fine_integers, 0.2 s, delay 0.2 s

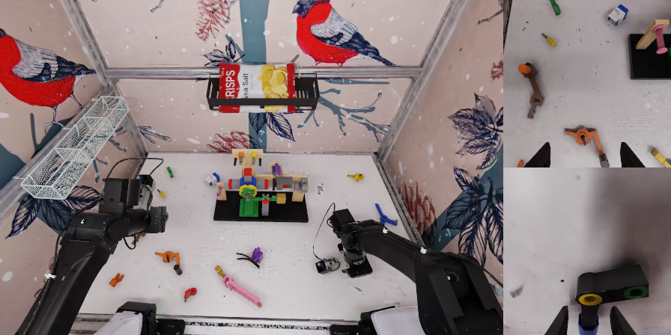R 196 -313 17, 5 -30 -95, 99 16 0, 34. L 248 295 215, 61 0 -79, 1 -100 0, 57. Camera -120 -6 802, 70 4 -72, 3 -100 -2
19569,-31277,1710,18705,22056,-2830,3434,24810,29487,21499,29733,133,10105,5736

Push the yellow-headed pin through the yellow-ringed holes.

18985,-30482,5222,20447,20990,-2777,3946,24805,29477,21492,29730,141,10100,5784
